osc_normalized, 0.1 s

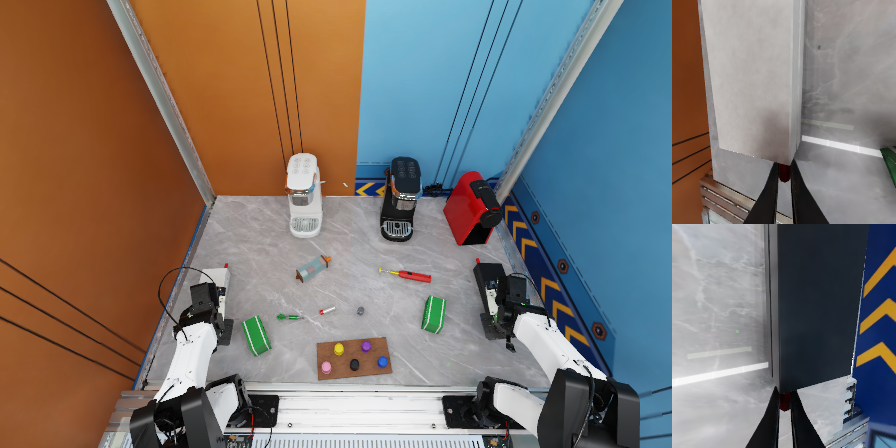R 203 -401 37, 25 -33 -91, -2 -94 34, 11. L 179 412 38, 24 33 -91, 5 -94 -33, 12. Camera -123 59 877, 64 1 -76, 1 -100 0

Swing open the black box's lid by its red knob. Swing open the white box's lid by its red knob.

[0.000, -0.009, 0.037, -0.027, 0.002, 0.007, 1.00, 0.000, 0.011, 0.041, 0.031, 0.003, 0.000, 1.00]
